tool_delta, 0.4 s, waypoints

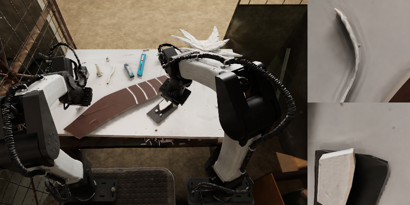R 67 652 432, -7 99 11, 82 12 -56, 28. L -280 657 445, 2 92 38, 100 1 -9, 26. Camera 705, -1 84 55, 100 1 0

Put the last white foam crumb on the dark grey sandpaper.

R532552491497499467501 L514489492505505499499
